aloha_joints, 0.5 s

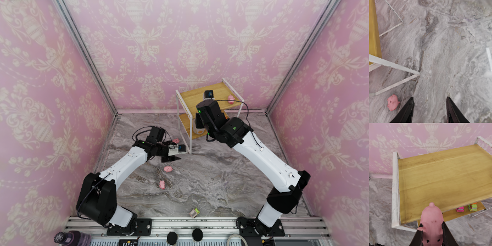R joints 47 99 115 -52 33 24, 383 -40 380, 86 11 -50, 11 -99 -3, 23. L joints -23 87 62 -32 33 64, 305 79 153, 21 -68 -70, -96 0 -28, 43. Camera -101 42 906, 63 1 -77, 0 -100 -1
[-0.394, 1.521, 1.077, -0.555, 0.575, 1.109, 0.46, 0.814, 1.733, 2.010, -0.903, 0.575, 0.417, 0.24]

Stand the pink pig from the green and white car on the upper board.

[-0.498, 1.750, 1.270, -0.983, 0.133, 1.000, 0.47, 0.768, 1.789, 2.075, -0.892, 0.653, 0.413, 0.00]
